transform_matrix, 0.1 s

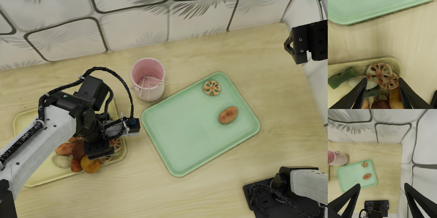R 282 -371 305, 48 -2 -88, -1 -100 2, 94. L 236 112 35, -18 -16 -97, -98 4 17, 65. Camera 57 -3 797, 30 -8 -95, -25 -97 0
right matrix: 0.876 -0.011 0.482 0.282 -0.002 -1.000 -0.020 -0.371 0.482 0.016 -0.876 0.305; gripper: 0.094
left matrix: -0.013 -0.984 -0.175 0.236 -0.986 0.042 -0.162 0.112 0.167 0.171 -0.971 0.035; gripper: 0.065

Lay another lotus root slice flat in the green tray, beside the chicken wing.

right matrix: 0.876 -0.012 0.482 0.282 -0.003 -1.000 -0.020 -0.371 0.482 0.016 -0.876 0.305
left matrix: -0.027 -0.990 -0.138 0.240 -0.987 0.049 -0.156 0.105 0.161 0.132 -0.978 0.025
